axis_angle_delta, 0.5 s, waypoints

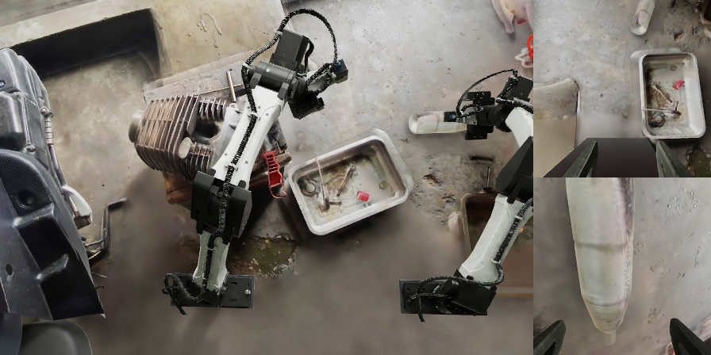R 538 -450 117, 36 14 -92, 93 6 37, 94. L 459 48 399, 22 -52 -82, -93 -36 -1, 51. Camera 74 142 1228, 22 2 -98, 3 -100 -1

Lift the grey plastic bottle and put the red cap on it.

right position: -0.8 0.6 -1.1; rotation: 0.77 0.56 0.30 3.7
left position: -2.4 -4.7 -6.1; rotation: 0.48 -0.01 -0.88 9.6; gripper: 5.0
